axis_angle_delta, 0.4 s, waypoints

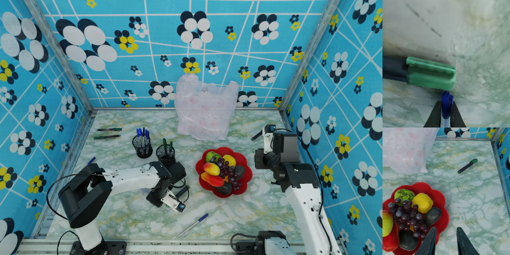R 287 -302 241, 70 1 -72, 1 -100 0, 25. L 197 99 20, 4 15 -99, -86 50 4, 10. Camera -112 -46 885, 63 1 -77, 1 -100 -1

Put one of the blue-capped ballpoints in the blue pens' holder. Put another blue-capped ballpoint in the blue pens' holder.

right position: 0.0 0.0 0.0; gripper: 2.5
left position: 7.0 0.7 11.6; rotation: -0.52 -0.42 0.74 37.6; gripper: 0.0
